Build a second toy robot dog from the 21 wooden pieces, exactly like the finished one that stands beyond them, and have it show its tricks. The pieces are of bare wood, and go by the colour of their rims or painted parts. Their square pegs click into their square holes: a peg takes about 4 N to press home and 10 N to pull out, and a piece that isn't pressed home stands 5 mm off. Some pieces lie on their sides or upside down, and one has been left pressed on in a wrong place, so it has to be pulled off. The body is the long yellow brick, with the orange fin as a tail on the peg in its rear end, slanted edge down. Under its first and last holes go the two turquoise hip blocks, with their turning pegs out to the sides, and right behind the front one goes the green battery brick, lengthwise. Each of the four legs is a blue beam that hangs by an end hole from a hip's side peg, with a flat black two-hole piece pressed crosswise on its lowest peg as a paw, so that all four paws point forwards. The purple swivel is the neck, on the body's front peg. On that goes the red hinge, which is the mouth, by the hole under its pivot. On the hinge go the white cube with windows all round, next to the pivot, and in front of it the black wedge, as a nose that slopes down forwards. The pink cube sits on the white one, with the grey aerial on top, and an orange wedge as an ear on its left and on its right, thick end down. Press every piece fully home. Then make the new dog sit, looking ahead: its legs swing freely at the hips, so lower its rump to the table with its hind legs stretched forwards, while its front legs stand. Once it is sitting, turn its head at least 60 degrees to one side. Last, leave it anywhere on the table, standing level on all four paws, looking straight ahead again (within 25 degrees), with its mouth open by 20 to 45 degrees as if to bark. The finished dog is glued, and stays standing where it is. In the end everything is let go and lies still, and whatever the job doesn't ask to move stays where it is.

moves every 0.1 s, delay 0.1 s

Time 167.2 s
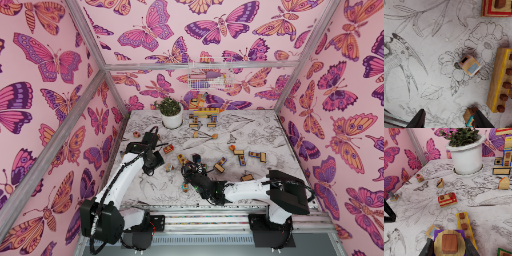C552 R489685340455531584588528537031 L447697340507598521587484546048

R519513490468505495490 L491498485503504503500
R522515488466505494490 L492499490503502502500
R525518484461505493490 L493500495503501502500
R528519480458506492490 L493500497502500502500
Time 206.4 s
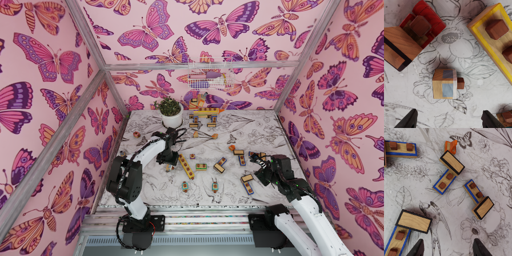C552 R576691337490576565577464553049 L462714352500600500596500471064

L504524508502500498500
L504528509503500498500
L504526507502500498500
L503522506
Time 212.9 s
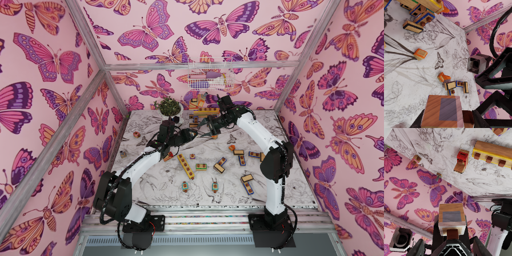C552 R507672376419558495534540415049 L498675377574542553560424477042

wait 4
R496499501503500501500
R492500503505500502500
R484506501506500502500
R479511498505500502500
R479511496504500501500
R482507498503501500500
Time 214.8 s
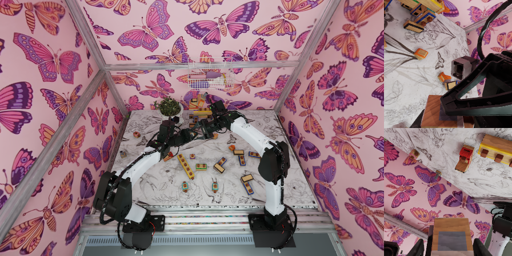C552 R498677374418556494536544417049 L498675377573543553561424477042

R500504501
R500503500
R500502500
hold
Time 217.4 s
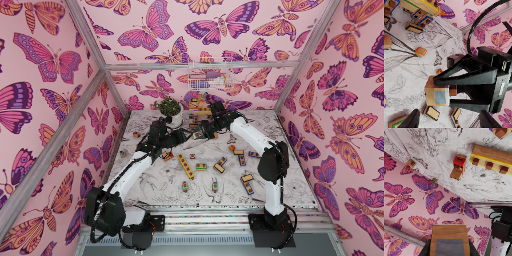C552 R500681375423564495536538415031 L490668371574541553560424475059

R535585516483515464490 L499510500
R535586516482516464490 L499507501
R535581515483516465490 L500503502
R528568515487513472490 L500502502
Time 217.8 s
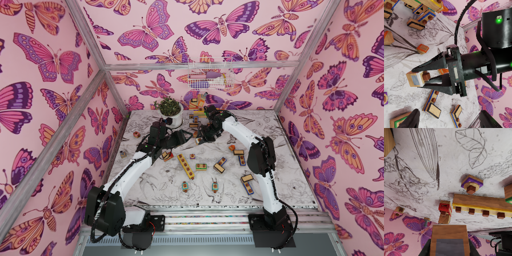C552 R507703380445583493534514407031 L490670370574543552560424477059

R522558515490511478490
R516546509494507486490
R511538505496505492490
R511527499496503494490
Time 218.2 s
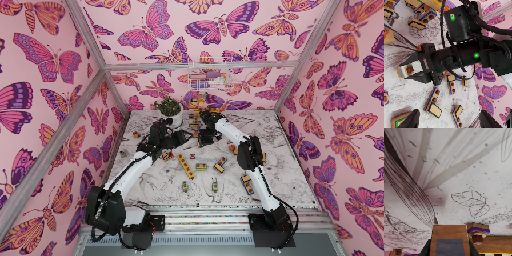C552 R510719385460591491528502404031 L490671370574543552560424477059

R510524497496503495490
R511522495495503495490
R511520495495503496490
R511517496496503496490
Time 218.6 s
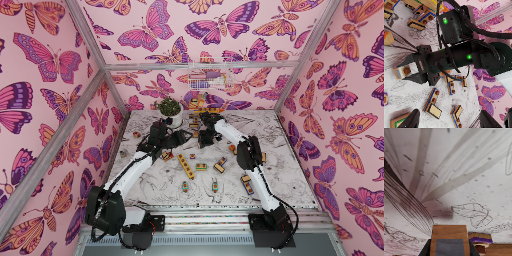C552 R510722386461592491527502404031 L490670371574542552560424476059

R510515496496502496490
R510513496496502496490
R510512497496502496490
R509512496496502497490
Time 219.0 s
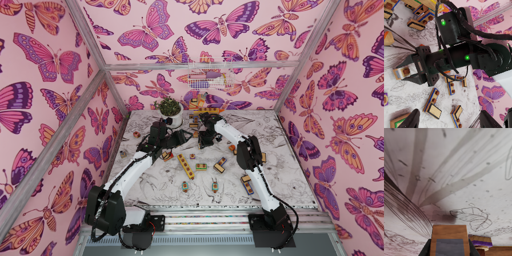C552 R510723385461592490527501404031 L490670371574542552560424476059

R508510496497502497490
R505506496498501498490
hold
hold
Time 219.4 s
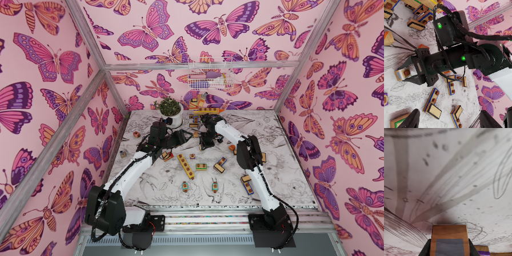C552 R512726385463592488525498403031 L490670371574542552560424476059

hold
R501500500500500499519
R501500500500500500519
R501500500500500500517
hold
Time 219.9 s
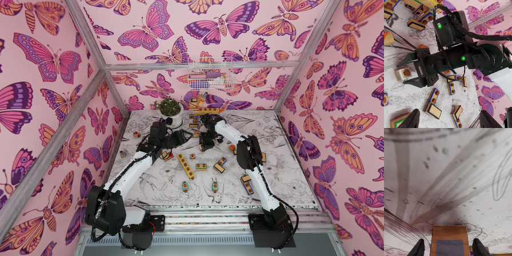C552 R513726384464593488525498403048 L490670371574542552560424476059

R498497500
R498497501
R503489498499499500500 L493500492499502502500
R507481495498498499500 L487500484499504503500
R513466497501495498500 L488506482501511510500
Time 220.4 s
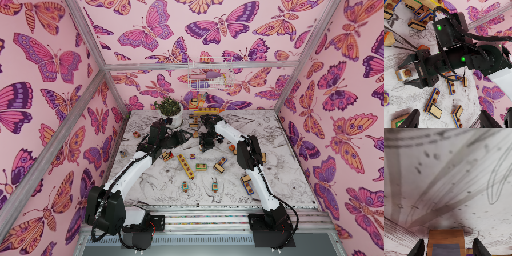C552 R513726384465593487525496403048 L489671371574543552561424477059

R518452502505493499500 L493509481504518516500
R529452502512487497500 L505519490506526523500
R539454499517482495500 L513525500507531527500
R547456493519479493500 L518533505507534530500
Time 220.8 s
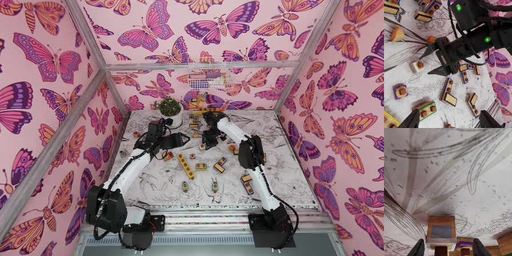C552 R519719383469594487531496405048 L487675369573554543568436465059

R548460493520477493500 L519537503506535531500
R551466493521475492500 L519536502506535531500
R554470492521473491500 L516534503506534531500
R558470491522471489500 L514533504505532531500
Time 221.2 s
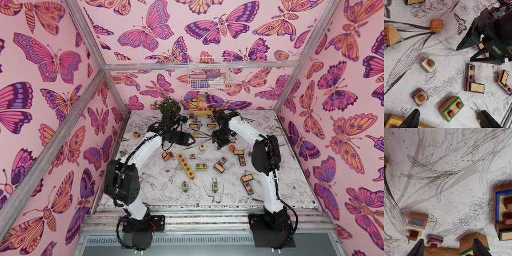C552 R533711379478597493546504411048 L494685374567569526568455442059

R559467492523470489500 L512532504504531531500
R560466491524470489500 L511531502503530530500
R561467490523470489500 L509531501503529529500
R555470491521474490500 L507529500502527528500
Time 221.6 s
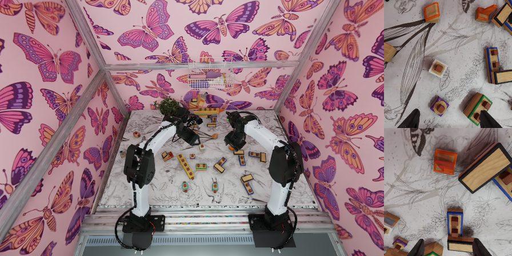C552 R555703372489599505569511428048 L503696380549586512554481418059

R549473493519477491500 L506528499501526527500
R536478496516481493500 L506525499501523524493
R527482498513485494500 L505523498500521523493
R517485501511490496500 L505519498500517519500
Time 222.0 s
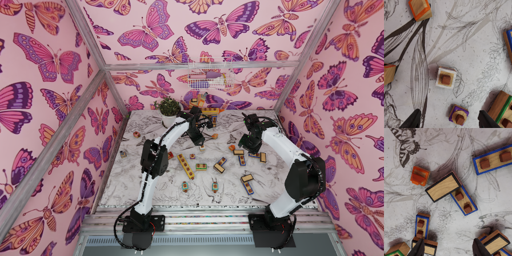C552 R570697366495599515580513442048 L508704384533594508537495407057

R512487502509494498500 L506516500501515516500
R506489504508496499500 L504516497500510512500
R503489506507497499500 L503517496499506508500
R501490507506497499500 L499515492497503506500
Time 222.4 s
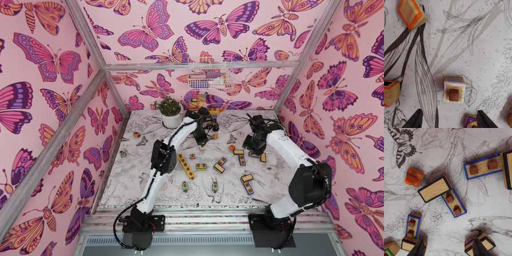C552 R574696365496598518584513447048 L513711387521597508522504402053

R500490506506497500500 L497512490496502504500
R500490507506498500500 L498509490496501504500
R500490506506498500500 L498508490496501503500
R500491506506499500500 L499504491497500503500
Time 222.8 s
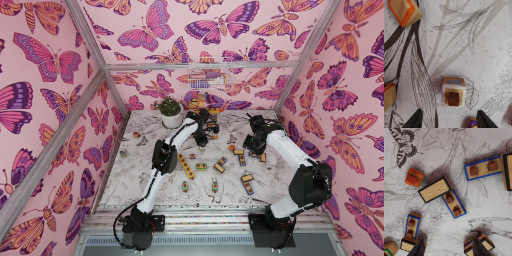C552 R574695365496598519585513449048 L513713387519598507520503402053

R500492504504499500500 L499504491497500503500
R500496503 L498504491497500503500
L498504491496500503500
L499503491497500503500
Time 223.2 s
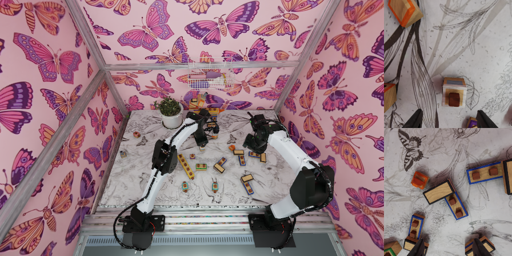C552 R574693366496597523585515450048 L512714387519598507520504402053

L499502493497500502500
L500501496
L499501498
hold
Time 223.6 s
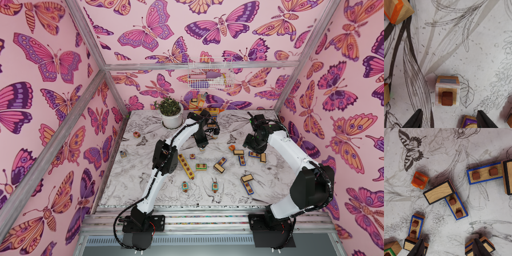C552 R574693366496597523586515450048 L512714385517598505519502402053

L500498502
L500498502
L500498502
hold
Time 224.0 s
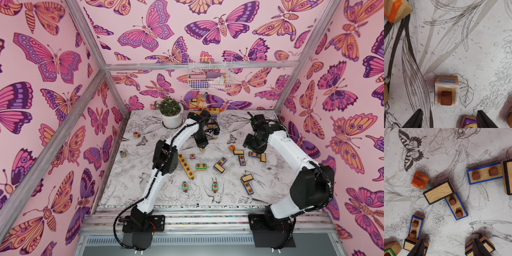C552 R574693366496597523586515450048 L512714384517598505519501402053

hold
hold
hold
hold
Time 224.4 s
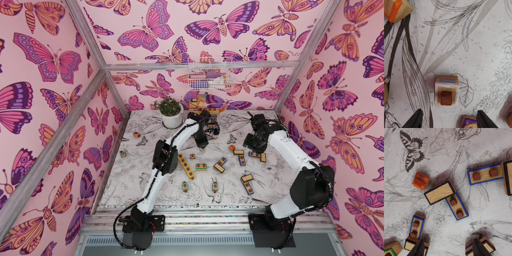C552 R574692366496597524586516451048 L512714384517598505519501402053

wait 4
L504506503501503499500
L506513506502506498500
L508522507502506498500
L508531506502505499500
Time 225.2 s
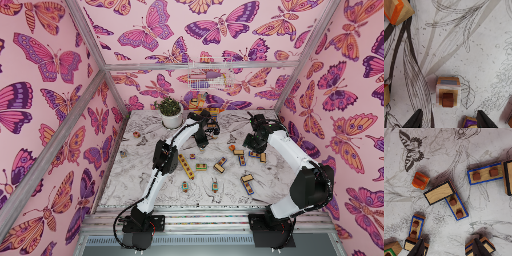C552 R574693366496597523586515450048 L513715385518598506519503402053

L506534501499504500500
L503532499499503500500
L502524499499503500500
L501517497499503500500
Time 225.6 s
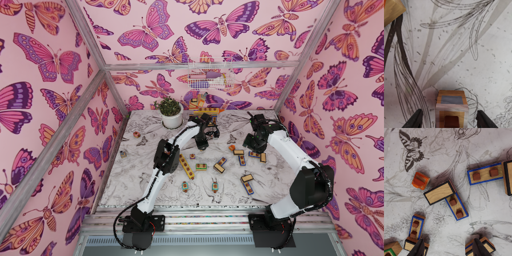C552 R574693366496597523586515450048 L513723386517598505517502402053

L502509499
L502508498
L501507498
L501507497
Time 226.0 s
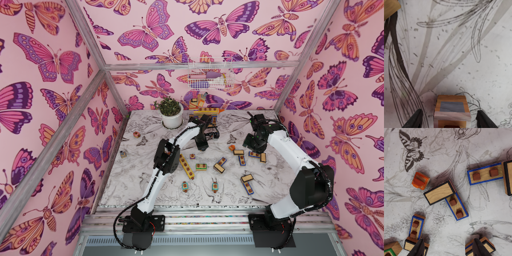C552 R574693366496597523586515450048 L514725386517598505517502402053

L501507497499503500500
L501507497499503500500
L501506497
L501505497
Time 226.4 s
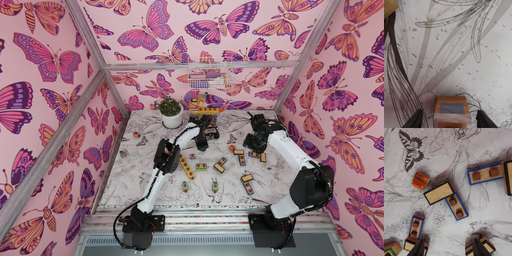C552 R574693366496597523586515450048 L514725386517598505516503401053

L501503498
L501502499
hold
hold
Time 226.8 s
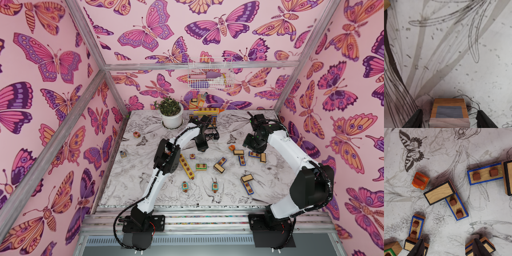C552 R574693367496597523586515450048 L514727386517598504515502401053

hold
hold
hold
L500499500500500500460
L500499500500500500460
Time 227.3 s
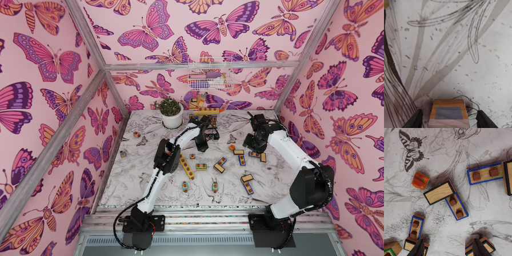C552 R574693366496597523586515450048 L514727385518598504514501401053

L500499500500499500465
L500499500500499500470
L500499500500499500470
L500499500500500500470
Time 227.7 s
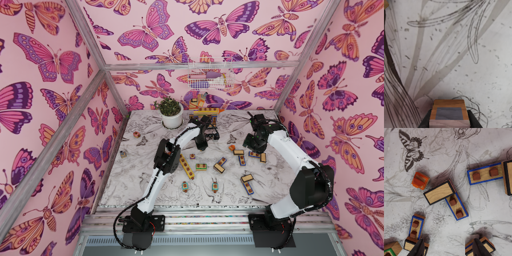C552 R574693366496597523586515450048 L514727385518598504514501401031

L498492498499500501490
L497484495498499502490
L491473499499498500490
L485465501501496499490
L470465500502493499490
L459459501504490498490
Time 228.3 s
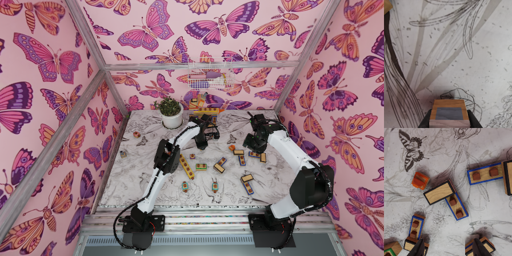C552 R574693366496597523586515450048 L513724384517599502515500401031

L449454499506487497490
L448453500508486496490
L450460494508487496490
L453467490507488497490
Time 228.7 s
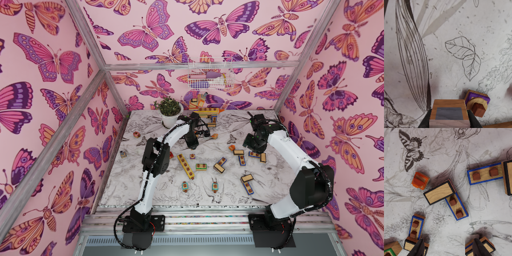C552 R574693366496597523586515450048 L499717382516599503524499403031

L454473485506488498490
L453476483506487498490
L458480483507488498490
L463483485507489498490
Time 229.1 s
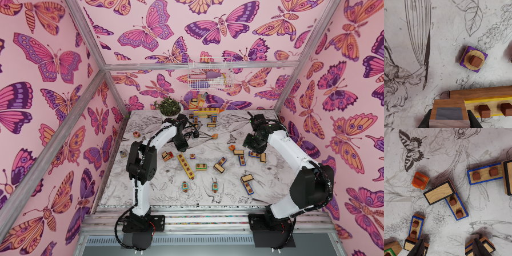C552 R574693366496597523586515450048 L484712375516599505534499406031

L476492492507493498490
L486500498506495499490
L492503501505497499490
L494502502504497500490
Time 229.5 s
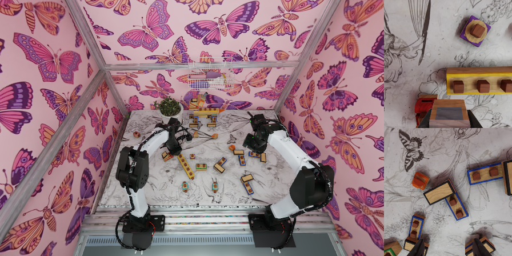C552 R574693366496597523586515450048 L475713369516598508541500409031

L495496504504497500490
L495492505504497500490
L495491504504497500490
L495491504503497500490
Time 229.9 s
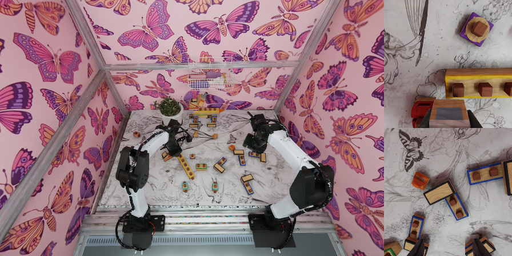C552 R574693366496597523586515450048 L475714369516598508541501409031

L495492503503497500490
L495492503503497500490
L495492503503498500490
L496492502503498500490
L497494501
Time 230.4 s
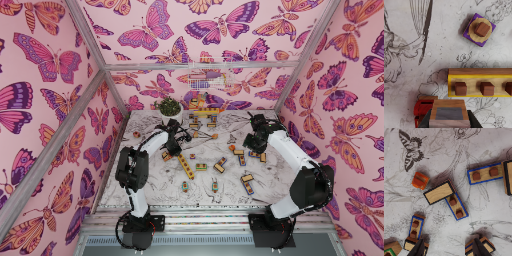C552 R574693366496597523586515450048 L474713369516598510543502410031

L498498500
hold
L499502500
hold
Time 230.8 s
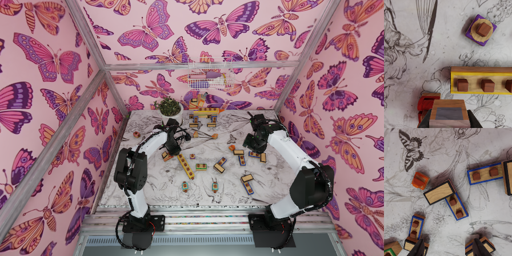C552 R574693366496597523586515450048 L473712369516598511544503410031

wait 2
L493499502500502500490
L485497504
L480497506
L480498507500503500490
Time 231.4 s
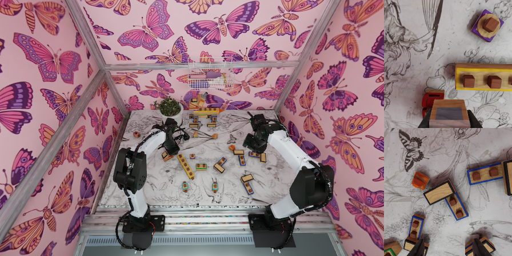C552 R574693366496597523586515450048 L471712370516598512545504411031

L486499506500504499490
L490500506500504499490
L495502505500504499490
L498504504500503499490
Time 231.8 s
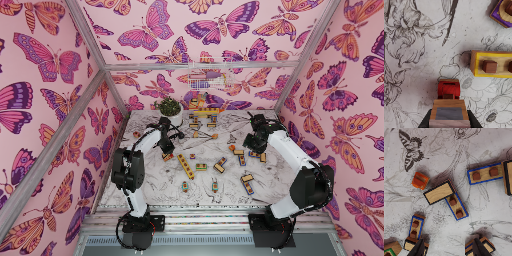C552 R574693366496597523586515450048 L464712373515598513546505411031

L501507502499503498490
L502510500498503499490
L503510499498503499490
L504510498498503499490
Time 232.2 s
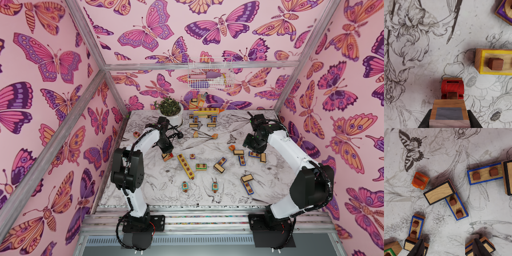C552 R574693366496597523586515450048 L462712373515598514546506411031

L504510498497503499490
L504509498497503499490
L504508498497503499490
L504508498497503499490
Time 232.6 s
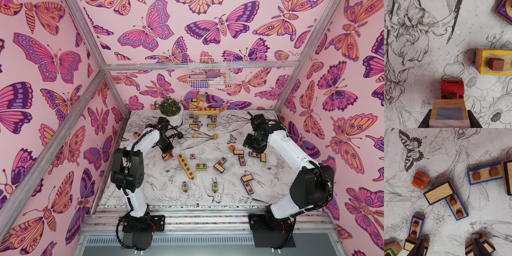C552 R574693366496597523586515450048 L462713373515598514546506411031

L504507498498502499490
L503504499
L503501499
L502501499
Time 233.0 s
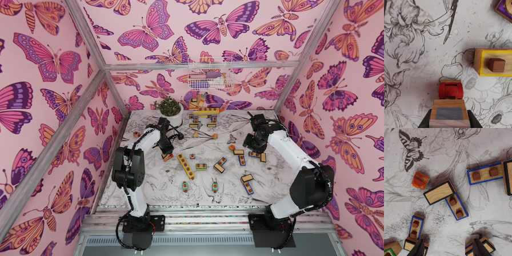C552 R574693366496597523586515450048 L463714373515598512544504410031

hold
hold
hold
hold
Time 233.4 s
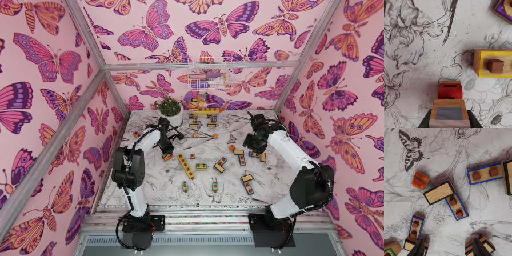C552 R574693366496597523586515450048 L463715373516598512544504410031

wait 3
L500501500
L500502500499500500490
L500504500
L500506501498500500490
L501507501
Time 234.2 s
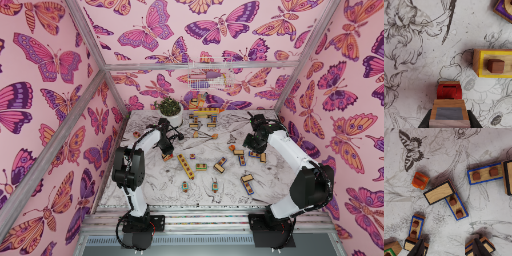C552 R574693366496597523586515450048 L463715373516598511544503410031

L501508501498501500490
L501504501
L500502501
hold
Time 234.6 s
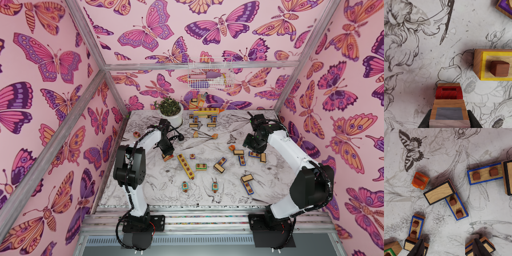C552 R574693366496597523586515450048 L463718373515598509544501410031

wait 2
L498508494496499502490
L496517487492498503490
L494522483490498504490
L493526480489498505490
L493523480489498505490
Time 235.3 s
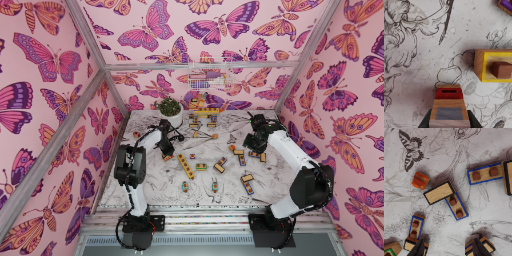C552 R574693366496597523586515450048 L463719373515598508543501410031

L493522481490498505490
L492522481490498505490
L492522481490498505490
L495510492496498502490
L499499503502498500490
L499500503
hold
L499500501501498500519
L499500501501498500519
L499500501501498500517
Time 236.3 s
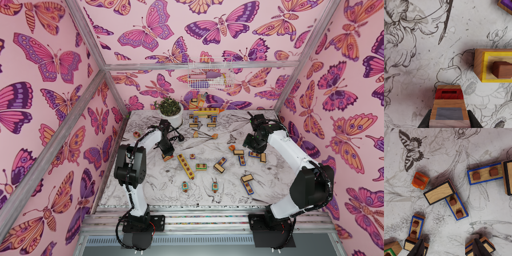C552 R574693366496597523586515450048 L463719373515599508543501410040

hold
hold
hold
hold
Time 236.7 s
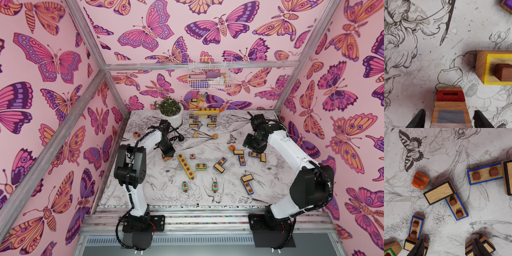C552 R574693366496597523586515450048 L463720373515598509544501410048

hold
hold
hold
hold
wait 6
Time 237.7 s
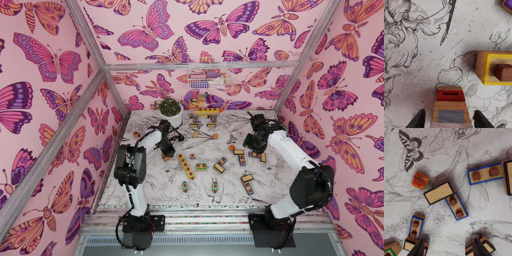C552 R574693366496597523586515450048 L463720373515598509545501411048

hold
hold
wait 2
R494503499500506499505 L499494496498500501500
R488507499500511498505 L497487491496500501500
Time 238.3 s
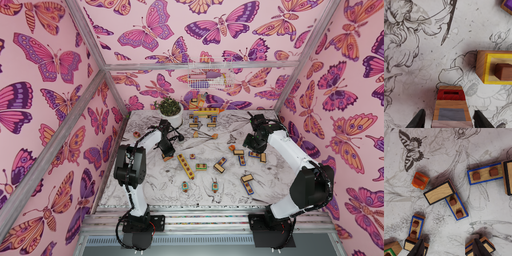C552 R574693366496597523585515450049 L463719373515598509545501411048

R475514496498516496500 L494473491498499502500
R464520494497518495500 L492459495501497502500
R451527491495520493500 L486451496507493504500
R444529490495522492500 L479450492510488505500
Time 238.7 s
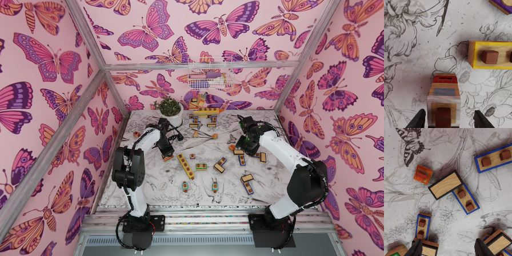C552 R565697364501598520580511441053 L462712370513599509546502411048

R444525493496520492500 L476460487510487506500
R450522494497517493500 L476472484508487506500
R468518496499512494500 L481486485504489505500
R481518498500508495500 L485493489502491504500
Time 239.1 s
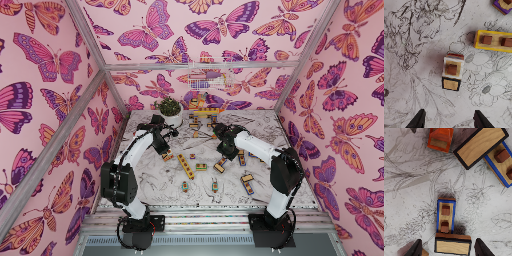C552 R544706362508599514573504432053 L456698367507597522554515417048

R496514497500505495500 L489497494501494502500
R501512499500502496500 L492498496501496501500
R503506500501501497500 L494500498500497501500
R503505499501500497500 L496501500
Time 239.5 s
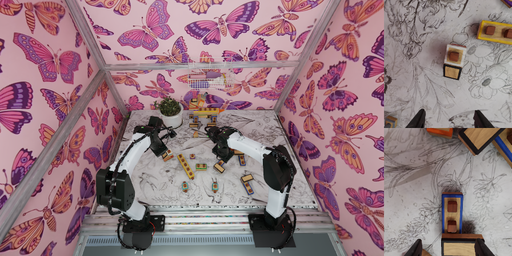C552 R540710361511599512570501428053 L453696364504597525557518420048

R504505498500500496500 L497501501
R504505497500500496500 L497502501
R504505497499500496500 L498502501
R504505497499500496500 L498501502
